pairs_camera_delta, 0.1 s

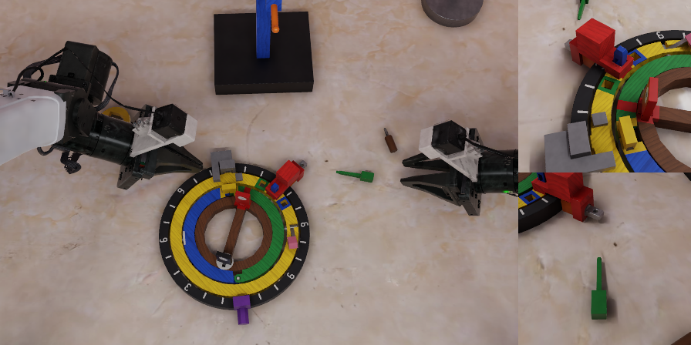R 214 0 865, -85 1 52, 21 -91 37, 26. L -94 -11 855, 86 28 43, -10 91 -40, 0. Camera 845, 0 -39 -92

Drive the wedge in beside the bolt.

R: position x=-23 y=+1 z=+17 rotation rx=-0.5 ry=+0.5 rz=+0.4 grip=-1 | L: position x=+0 y=+0 z=+0
